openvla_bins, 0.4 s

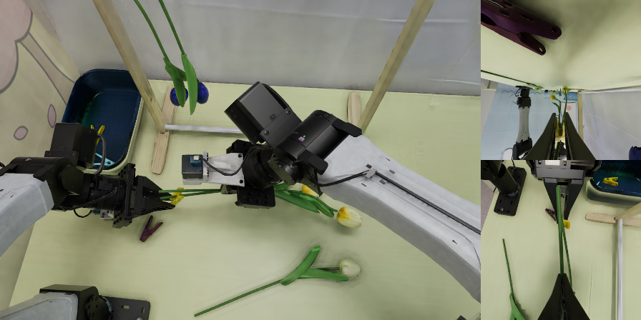R -23 50 603, -51 35 78, -5 -92 38, 3. L -135 78 657, 82 20 53, -6 -91 42, 14. Camera 715, -6 -37 -93

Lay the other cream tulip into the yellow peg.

125 129 136 129 128 130 0 128 128 128 128 128 128 23
